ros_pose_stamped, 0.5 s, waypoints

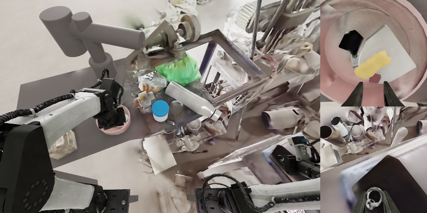R 152 -533 -39, 53 2 -85, 1 -100 -2, 26. L 290 198 48, 13 6 -99, 27 -96 -3, 31. Camera 22 1 623, 53 0 -85, -1 -100 -1
right_pose: {position: {x: 0.1516, y: -0.5326, z: -0.0386}, orientation: {x: -0.961, y: 0.000, z: -0.277, w: 0.008}}
right_gripper: {position: 0.0257}
left_pose: {position: {x: 0.2904, y: 0.1979, z: 0.0475}, orientation: {x: -0.988, y: -0.137, z: -0.071, w: 0.023}}
left_gripper: {position: 0.0306}

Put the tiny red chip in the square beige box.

right_pose: {position: {x: 0.1506, y: -0.5330, z: -0.0401}, orientation: {x: -0.961, y: -0.001, z: -0.275, w: 0.009}}
right_gripper: {position: 0.0215}
left_pose: {position: {x: 0.2976, y: 0.1991, z: 0.0490}, orientation: {x: -0.987, y: -0.141, z: -0.080, w: 0.018}}
left_gripper: {position: 0.0297}
